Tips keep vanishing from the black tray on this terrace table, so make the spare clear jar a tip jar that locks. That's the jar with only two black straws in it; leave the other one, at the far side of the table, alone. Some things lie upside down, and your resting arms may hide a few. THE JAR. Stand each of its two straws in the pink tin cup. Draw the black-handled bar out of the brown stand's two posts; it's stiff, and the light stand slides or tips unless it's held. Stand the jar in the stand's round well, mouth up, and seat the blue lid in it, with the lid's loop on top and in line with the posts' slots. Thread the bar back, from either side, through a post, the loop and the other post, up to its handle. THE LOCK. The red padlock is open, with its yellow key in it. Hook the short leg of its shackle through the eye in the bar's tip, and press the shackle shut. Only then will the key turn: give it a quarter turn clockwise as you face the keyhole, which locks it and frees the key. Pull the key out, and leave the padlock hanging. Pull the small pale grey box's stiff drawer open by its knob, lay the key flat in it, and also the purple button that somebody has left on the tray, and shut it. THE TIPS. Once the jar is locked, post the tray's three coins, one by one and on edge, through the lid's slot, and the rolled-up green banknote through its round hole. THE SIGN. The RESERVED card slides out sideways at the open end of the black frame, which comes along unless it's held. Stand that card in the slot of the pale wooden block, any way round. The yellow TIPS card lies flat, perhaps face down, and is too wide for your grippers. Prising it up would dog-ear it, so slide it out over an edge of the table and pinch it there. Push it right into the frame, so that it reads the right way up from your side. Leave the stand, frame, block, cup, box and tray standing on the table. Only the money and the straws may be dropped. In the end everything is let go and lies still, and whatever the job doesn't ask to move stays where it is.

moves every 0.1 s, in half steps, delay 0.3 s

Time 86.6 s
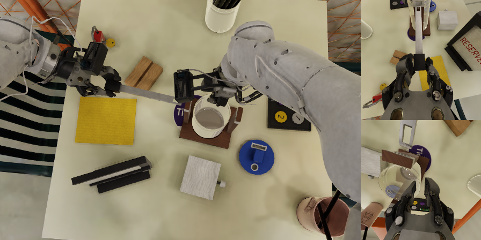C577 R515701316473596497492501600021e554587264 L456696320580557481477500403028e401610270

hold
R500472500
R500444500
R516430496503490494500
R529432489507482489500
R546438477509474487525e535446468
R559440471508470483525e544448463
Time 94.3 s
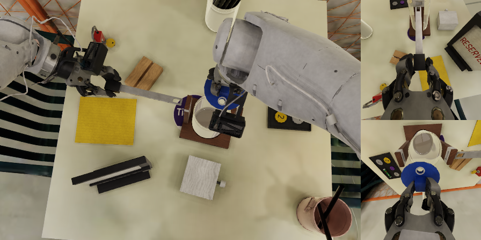C577 R523680315500600506403498526026e557571255 L456696320580557481477500403028e401610270

R484518470494498499490
R487516475
R492510485
R497510492e486498500
R500514498e484500502
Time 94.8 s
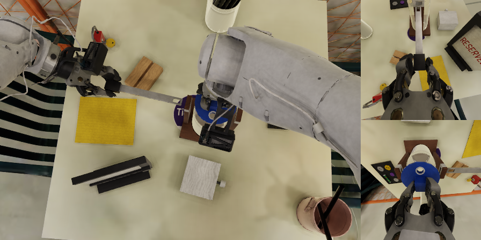C577 R517684306500600502403500523026e554571256 L456696320580557481477500403028e401610270

R504514502
R502514502
R502514500
R502514500
R502510500
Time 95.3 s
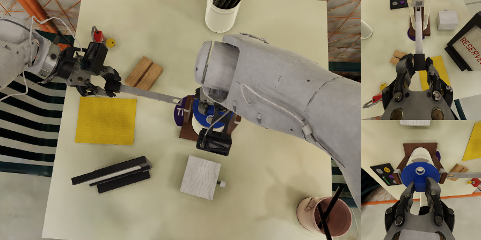C577 R516687305500600501403500523026e552572256 L456696320580557481477500403028e401610270

R500504500
hold
hold
hold
R502508500
